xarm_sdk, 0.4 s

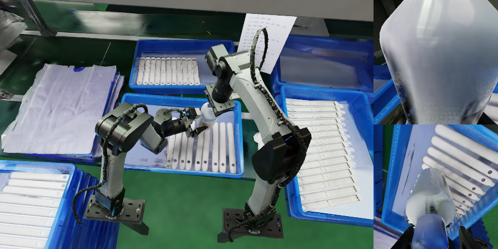R 331 -79 262, 16 10 -98, -88 -43 -19, 54. L 358 -52 148, 44 -90 -5, -88 -42 -22, 70. Camera -130 -13 874, 53 3 -85, 9 -100 2
right.set_servo_cartesian([331.3, -78.5, 262.1, -168.9, 1.2, -63.5])
right.set_gripper_position(491)
left.set_servo_cartesian([358.5, -51.6, 147.7, -103.1, -76.9, -141.2])
left.set_gripper_position(640)

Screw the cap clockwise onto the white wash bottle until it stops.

right.set_servo_cartesian([320.4, -83.9, 325.0, -163.4, -4.5, -46.0])
right.set_gripper_position(545)
left.set_servo_cartesian([356.7, -51.2, 137.4, -112.6, -77.8, -132.3])
left.set_gripper_position(278)
